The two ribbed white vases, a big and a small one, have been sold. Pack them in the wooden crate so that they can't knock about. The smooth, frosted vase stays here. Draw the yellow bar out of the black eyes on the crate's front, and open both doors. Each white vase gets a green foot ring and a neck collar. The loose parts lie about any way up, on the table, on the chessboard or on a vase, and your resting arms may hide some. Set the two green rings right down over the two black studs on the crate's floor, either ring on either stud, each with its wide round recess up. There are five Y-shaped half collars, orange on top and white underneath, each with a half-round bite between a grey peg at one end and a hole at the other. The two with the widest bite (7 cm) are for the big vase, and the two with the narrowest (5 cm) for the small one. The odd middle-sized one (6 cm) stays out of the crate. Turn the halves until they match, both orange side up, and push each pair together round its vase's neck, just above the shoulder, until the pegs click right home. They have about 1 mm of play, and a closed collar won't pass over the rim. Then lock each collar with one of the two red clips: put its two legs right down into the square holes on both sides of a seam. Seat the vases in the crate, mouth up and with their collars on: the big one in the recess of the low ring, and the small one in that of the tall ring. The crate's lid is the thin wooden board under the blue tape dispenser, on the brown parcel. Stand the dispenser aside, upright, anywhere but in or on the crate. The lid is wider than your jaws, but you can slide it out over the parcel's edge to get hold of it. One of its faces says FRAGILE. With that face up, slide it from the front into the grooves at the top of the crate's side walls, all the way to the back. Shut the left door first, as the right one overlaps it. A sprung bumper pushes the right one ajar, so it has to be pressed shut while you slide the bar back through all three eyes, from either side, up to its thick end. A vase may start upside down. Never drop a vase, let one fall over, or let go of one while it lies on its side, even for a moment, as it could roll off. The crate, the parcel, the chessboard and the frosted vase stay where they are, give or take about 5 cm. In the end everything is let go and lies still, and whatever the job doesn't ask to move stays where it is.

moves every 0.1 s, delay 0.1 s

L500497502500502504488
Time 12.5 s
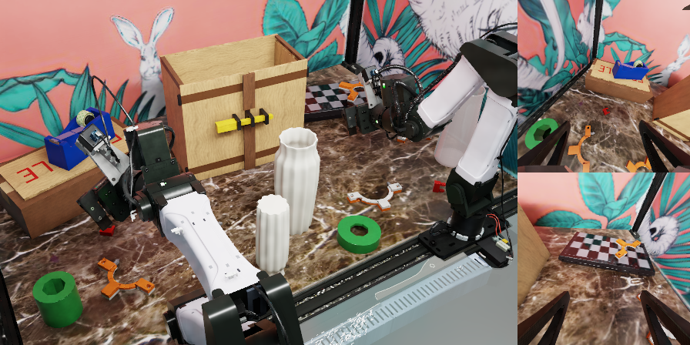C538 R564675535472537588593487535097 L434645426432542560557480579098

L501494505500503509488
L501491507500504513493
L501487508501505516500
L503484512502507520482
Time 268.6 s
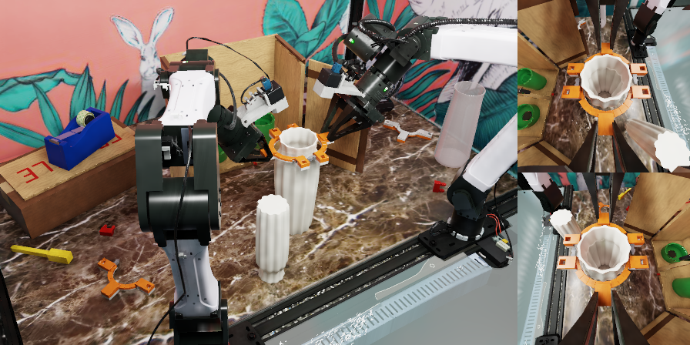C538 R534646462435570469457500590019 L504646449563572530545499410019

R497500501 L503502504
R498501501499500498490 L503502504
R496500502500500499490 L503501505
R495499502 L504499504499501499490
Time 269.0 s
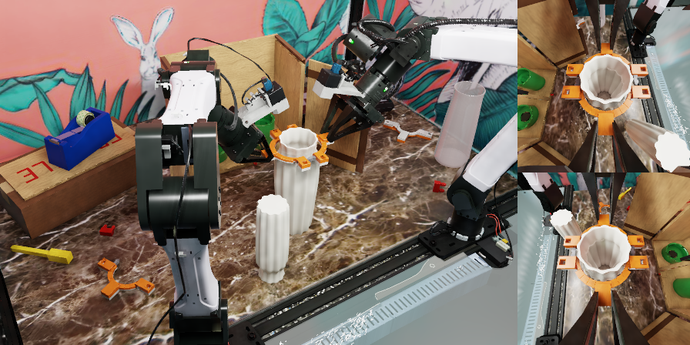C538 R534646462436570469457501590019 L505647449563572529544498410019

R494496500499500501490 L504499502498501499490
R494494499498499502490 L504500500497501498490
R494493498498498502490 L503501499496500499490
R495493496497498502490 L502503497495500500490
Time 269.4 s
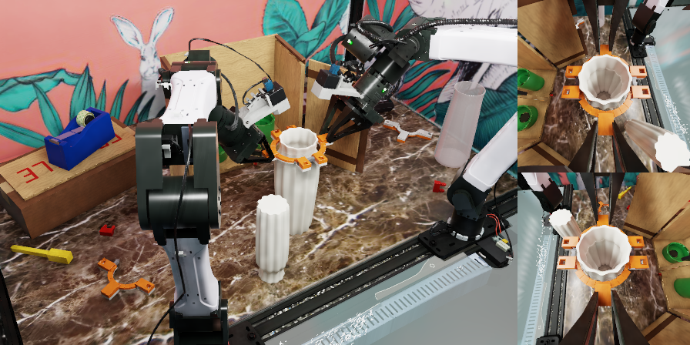C538 R533647462436570469458501591019 L505647449563572529544498410019

R498495495496498500490 L501502500496500500490
R501497493495498499490 L501501503498500501490
R501499496497499498490 L502499506499500500490
R502500499498500497490 L503497508501500499490
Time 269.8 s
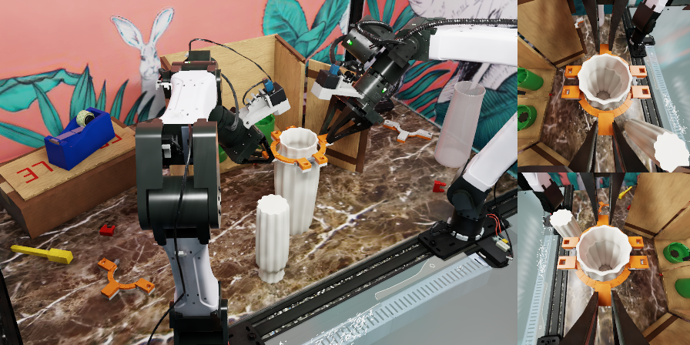C538 R534647461436570469458502591019 L505647448563573528544498410019

R498497500499500499490 L505495507501501497490
R495495501500500501490 L506494506501501496490
R494494502 L507494505500501496490
R495495502501499502490 L506495503499501497490
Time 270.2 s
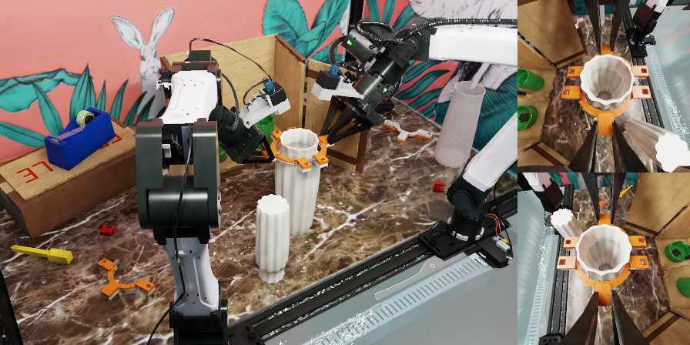C538 R534647461437571468458503591019 L505647449563572529544498410019

R495496503 L505497500497501497490
R496496502 L503497502499500499490
R496497502 L501496504501499500490
R496497502 L501496505
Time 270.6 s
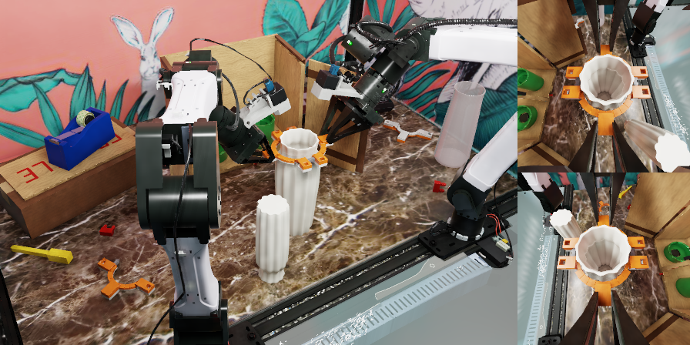C538 R534647461436570469458502591019 L505647449563572529544498410019

R496497502 L501496504
R497497502 L501496504
R497497502 L501497504
R497497502 L501497504
R497497502 L501497504
R497497502 L501496504
R497497502 L501497504
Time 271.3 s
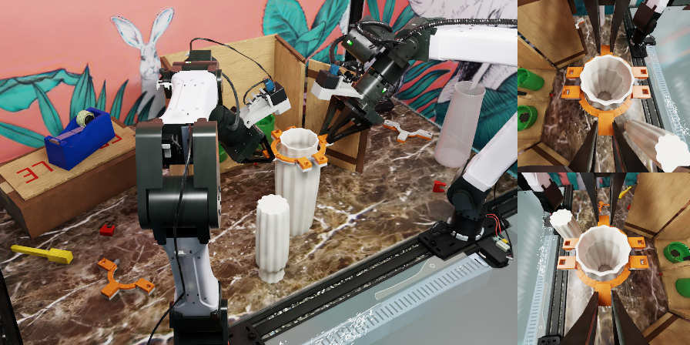C538 R533647461436570469458502591019 L505647449563572529544498410019

R497497501 L501497504
R498496500 L501497503
R498496500 L501497503
R499497500 L501497503
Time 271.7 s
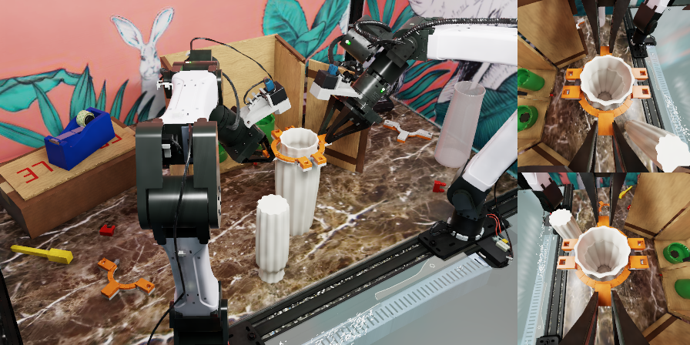C538 R533647462436570469457501590019 L505647449562572529544498410019

R499497500 L501497503
R499497500 L501497503
R499497499 L500497503
R499497499 L500497503
R499497500 L500497502
R499497500 L500498502
R499497500 L500498502
R499497499 L500498502
R500498499 L500498502
R500498499 L500498502
R500498500 L500498502
R500498499 L500498502
R500498499
R501499498
R501499499
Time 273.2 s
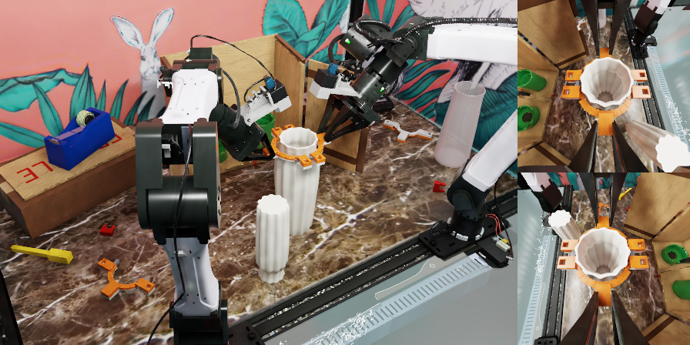C538 R532646462436570469457500590019 L505646450562572530544499410019

R501499499
R498497498499501500490 L504499502500500498490
R496496497499501501490 L506497503500501497490
R494495498 L508496504501501497490
R492494498 L508495504501501496490
R491493497499500502490 L509494504501501496490
R490491497499500503490 L511493505502501495490
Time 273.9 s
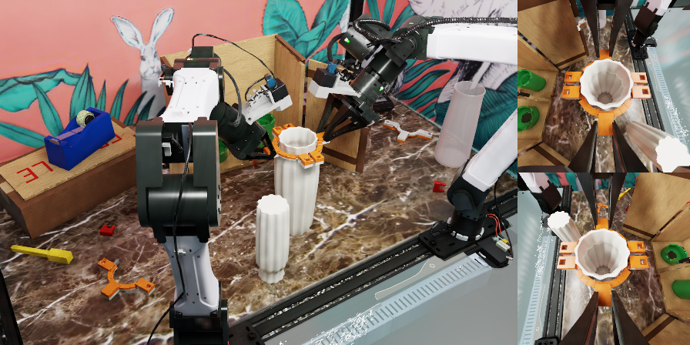C538 R532646462436570469458501591019 L506646450562572530545498411019

R490491497499500504490 L512493505502502495490
R489490496499500504490 L512492505503502495490
R489490496499500504490 L512492504503502495490
R489490496500500504490 L513493504502502495490
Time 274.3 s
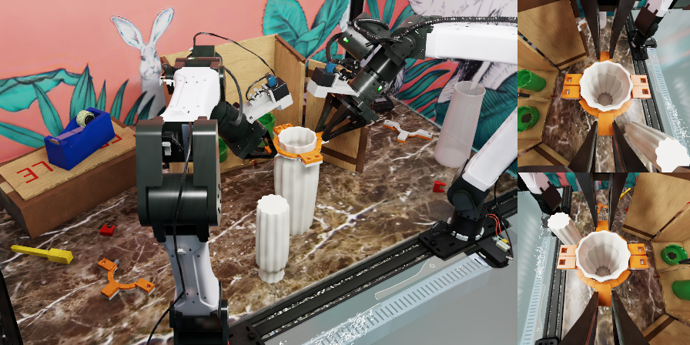C538 R531646462436570470458501591019 L506646450562572530545498411019

R494493497500499503490 L509495502502503496490
R498495497500499502490 L506496500501503497490
R500497497 L504497499501503497490
R502498497 L502499497500503497490
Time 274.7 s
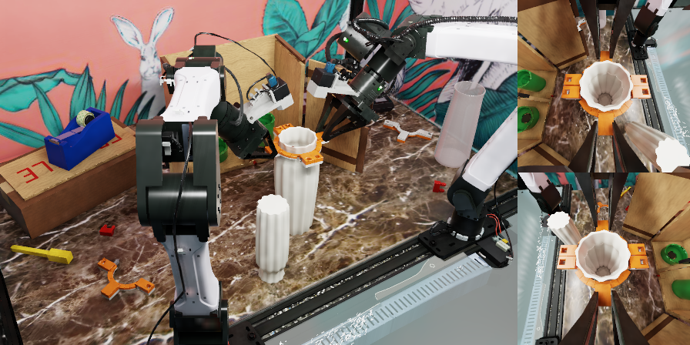C538 R531646462436571470458501591019 L506646450562573529545498411019

R505499498499499501490 L500500496500502498490
R506500498 L499501496
R503499497 L501500497
R500499496499499502490 L502500499501501498490
R498498496 L503499499
R499498496 L503499499
R499498498 L502499500
R499498498
R499498498
R499498498
R499498498
R499498498
R499499498 L502500499
R499499498 L502500499
R499499498 L502500499
R499498498 L502500499
R499498498 L502500499
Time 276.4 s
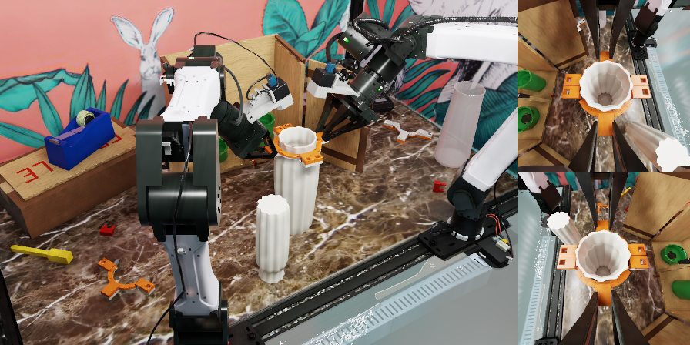C538 R531646462436571470458500591019 L506646451562573529544498410019

R499498498 L503499499
R496494497499498503490 L505496502502503497490
R493491497498496504490 L507493504502504495490
R491489496498496505490 L507492505502505495490
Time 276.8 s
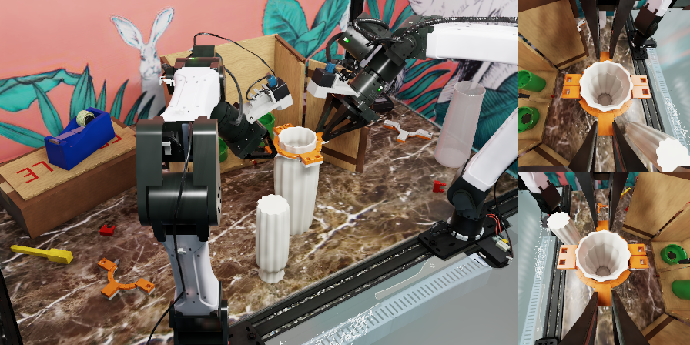C538 R531646462436570470458500591019 L506646451563572529544498410019

R490488496498495505490 L508492506502506496490
R489488495498495505490 L508491506502505497490
R489487494499494505490 L509491505502504497490
R490488493499493505490 L506494500502503498490
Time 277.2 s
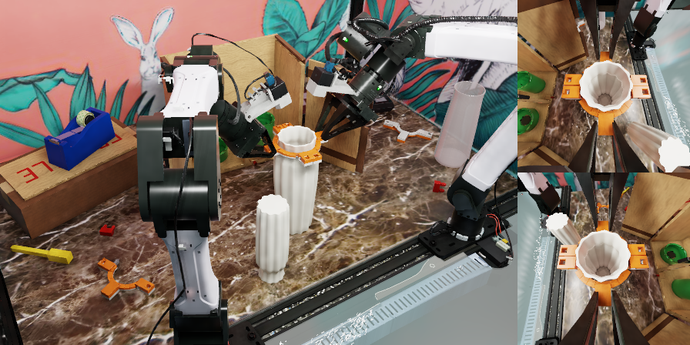C538 R531646463436570470459501591019 L506646451563572528543497410019

R490488492498493505490 L503497497502502499490
R495492493499495504490 L500498495502501500490
R499495493500496503490 L499500494501500501490
R503497494500497502490 L498500493
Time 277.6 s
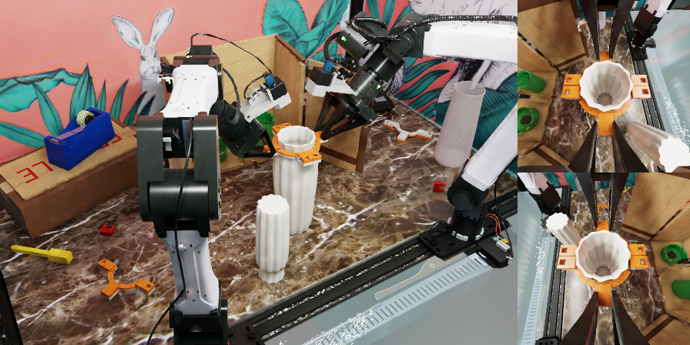C538 R531646463436571469458502591019 L506646451563572529544497410019

R505499496500499501490 L500500496
R507501497501500500490 L501499499501500500490
R508502498 L502500500
R504501499
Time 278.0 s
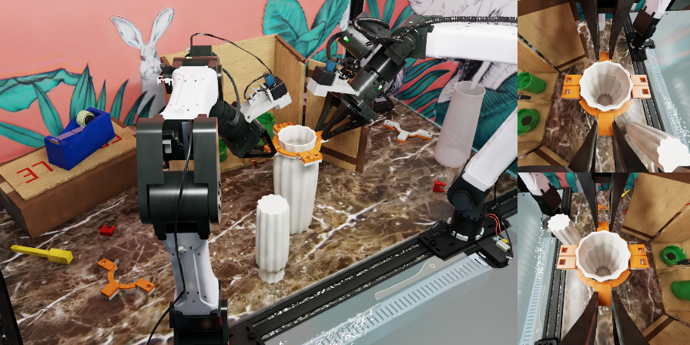C538 R531645462435570470458500591019 L506646451564571529543498410019

R500500498500499499490
R498500498499499500490
R498500498
R498500498
R498500498
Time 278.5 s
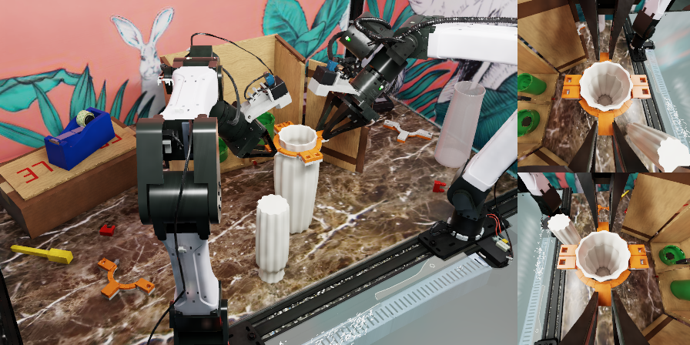C538 R531645462434569470458500591019 L506645451565571529543498410019

R498500498
R498500498
R498500498
R498499498
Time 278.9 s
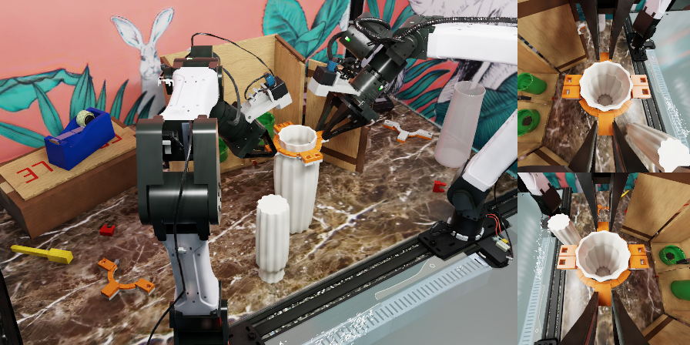C538 R531645462435569470458500591019 L506646451564571530543499410019

R499499498
R499498498
R499498498
R500498498
R500498498
R500498498
R501500499 L499500500
R503501499500500499490 L498501500500500501490
R502500500501501500490 L498502500
R502500502501501501490 L498503500499499502490
R502500502 L498503497499500502514
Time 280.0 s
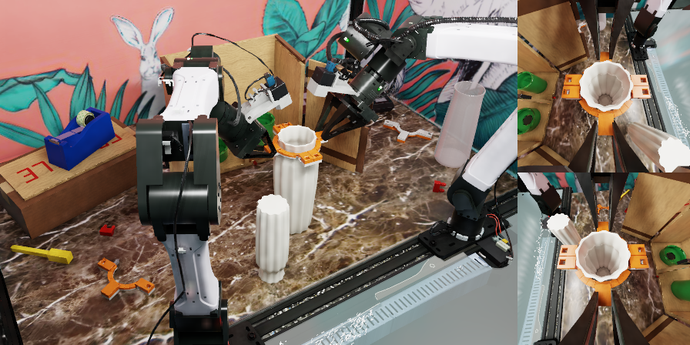C538 R531646462435570470458500591019 L506646451563571530544499410019

R502500501 L498504495498501501514
R502499501 L496495489498503499511
R504500502 L492486481496504498500
R504501502 L485476480497505498500
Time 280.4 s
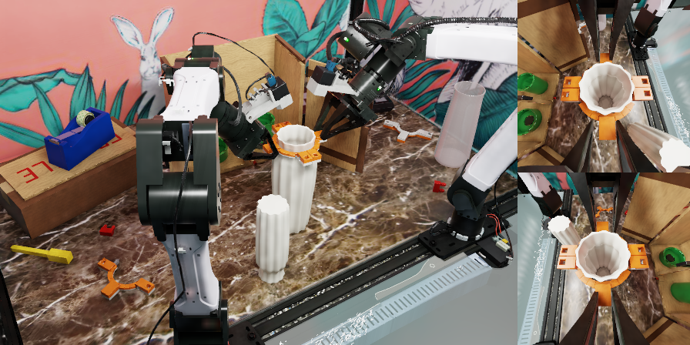C538 R530645462434568469457500590019 L506646451563572530543500410032

R505502502 L478468482498504499500
R505502503 L469473486499502501510
R505502503 L464483488498500502510
R505502503 L464493490497499502506
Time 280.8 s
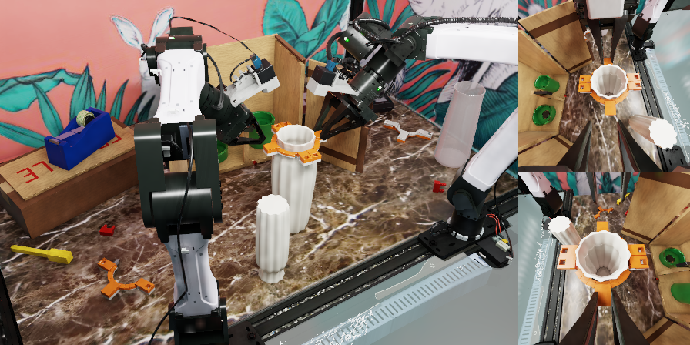C538 R530645462434568469457500590019 L498635450562570534543506410038

R504502502 L465502486496496503500
R504502502 L467506483496494504500
R503501501501501498490 L466508480496492505500
R503501501 L465510477497491507500
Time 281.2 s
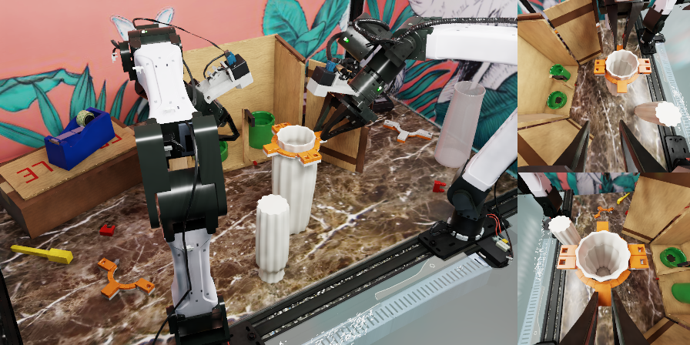C538 R531645462434568469457500590019 L486633450557572540549510413041

R503501501 L467511477497490506500
R503501502 L468512479497490505500
R503501502 L469512482497489505500
R503500502 L469512484498489505500
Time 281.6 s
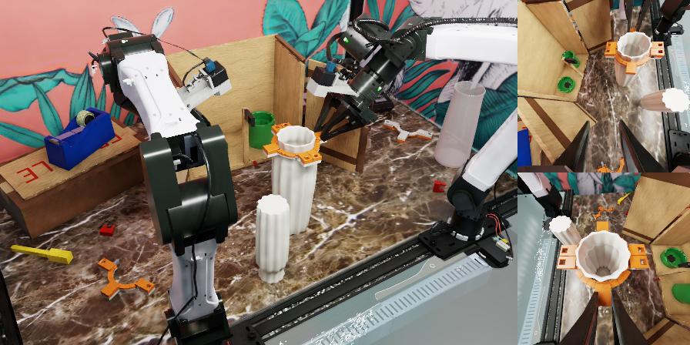C538 R530645462434568468457500590019 L476634445547574548559515420041

R503501502 L469514484497488504500
R503501502 L468516484497488503500
R503500502 L467519484496487502500
R503501502 L467520484495487501500
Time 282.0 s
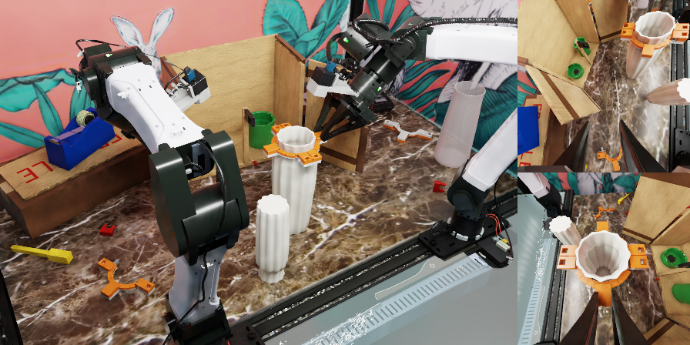C538 R530645462434568468457500590019 L466637442537575555569518429041

R503501502 L466523486494488500500
R503501503 L466526488493488499500
R503501503 L466530489492488498500
R503501503 L465534490491488497500
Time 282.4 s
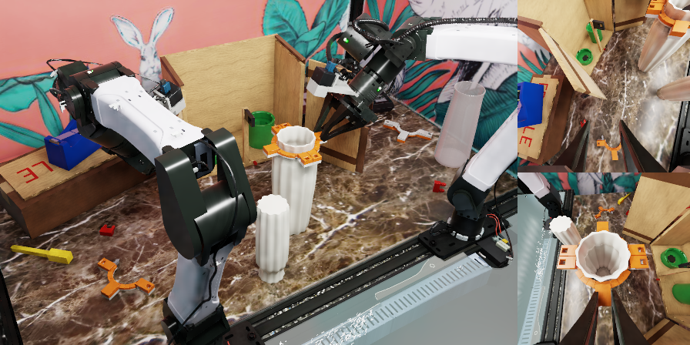C538 R530645461434568468457500590019 L456642439529576559578517440041

R503501503 L466535491491487497500
R503501503 L467534491491487497500
R503500503 L468533491491486496500
R503500503 L467533492492485496500
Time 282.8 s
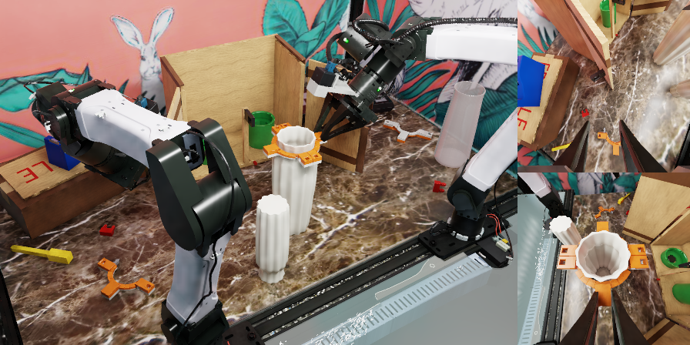C538 R531646461434568468457500590019 L445650438522578559585514450041

R502500503 L466536493491485496500
R501499503 L466539494491485496500
R501499503 L465541495491485496500
R501499503 L473535494492487496500
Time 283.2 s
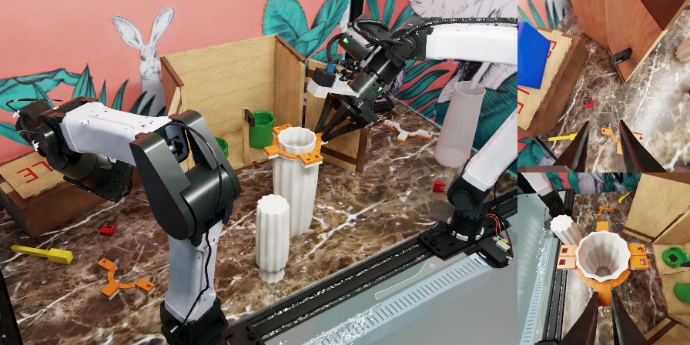C538 R531646461435569468457501590019 L435658439515580558592510461041

R501499504 L474536495492488496500
R501499504 L474538496492488496500
R501499503 L473542496491487495500
R501499503 L479537494491489495500
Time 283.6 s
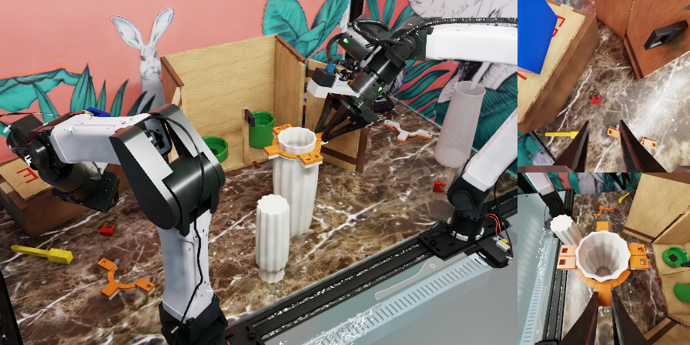C538 R531646461435569468457501590019 L427669440510582556596507472041

R501499504 L483532495492491496500
R501499504 L486528495493492497500
R501499504 L489528495493493496500
R501499503 L492528493492494495500
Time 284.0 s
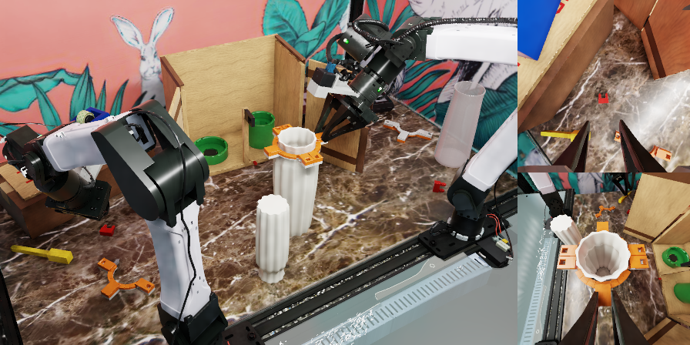C538 R531646461435569468457501590019 L422674441507584554597506478041

R501499503 L494525493493494495500
R501499503 L495523492493495496500
R501499503 L497519492494496496500
R501499503 L499519492493497495500
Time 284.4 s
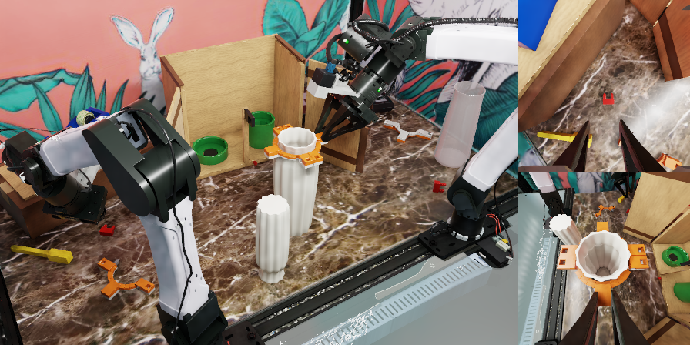C538 R531646461435569468457501590019 L419678442505585553598505482041

R501499503 L501521492493498495500
R501499503 L501522493493498495500
R501499503 L501519493494498495500
R501499502 L502516492494498496500
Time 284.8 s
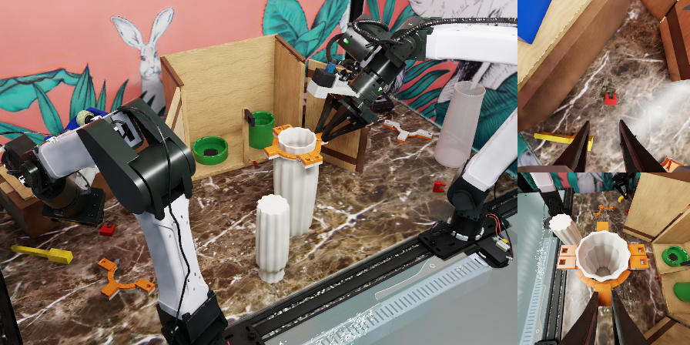C538 R531646461435569468457501590019 L418681443505585552599504484041

R500498501 L503514491494499496500
R500498501 L504513491495499496500
R500498501 L504513491495499495500
R500498502 L505513491494499495500
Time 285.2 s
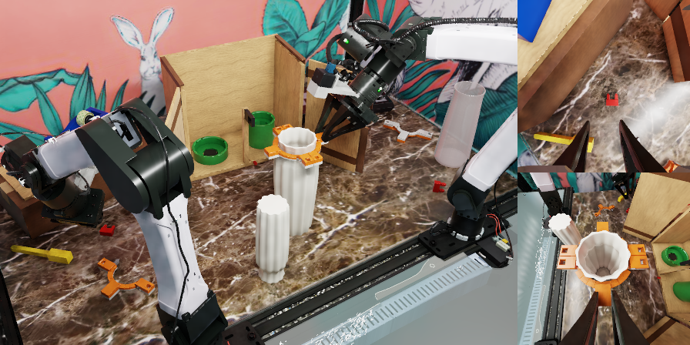C538 R531646462435569469457501590019 L417681443505585552599504485041

R500498502 L505514490494499495500
R500498502 L505514490494500495500
R500498501 L505513490494500495500
L505513490494500495500
L505513490494500496500
R500498502 L505513490494500496500
R500498502 L505513490494500496500
R500498501 L505513490494500496500
L505513490494500495500
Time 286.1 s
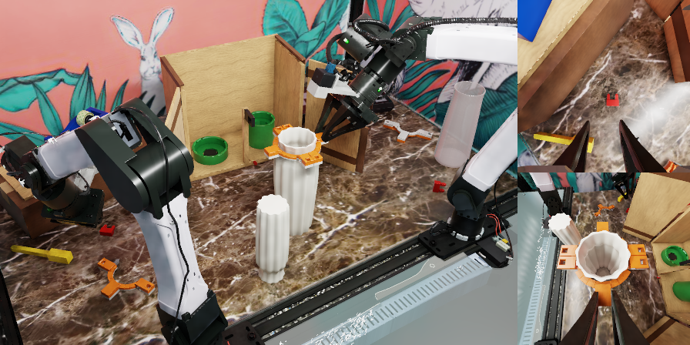C538 R531646462435570469457501590019 L417682443505585552599504485041

L505512491495500496500
R500498501 L505508492496500496500
R500498501 L504505494497500498500
L504504494497500498500
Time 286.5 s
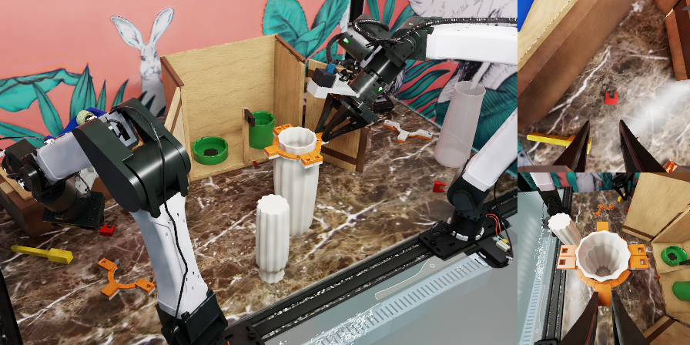C538 R531646462435570469457500591019 L418683442506586550599501486041

L503504494497500498500
L504504494498500498500
L504504494498500497500
L504504494498500497500
L504504494498500498500
L504504495498500498500
L504504495498500498500
L503503495498500498500
L503503495
L505510498
L506518502498502498500
L507523505498502498500
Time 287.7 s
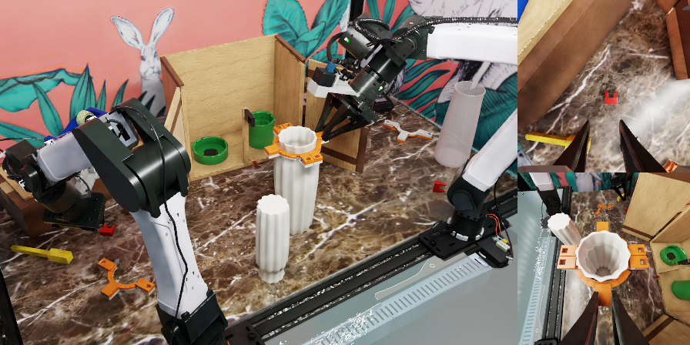C538 R531646462435570470458500591019 L418684442506587549599501485041

L507525508498502498500
L505522507
L503519507
L501514504
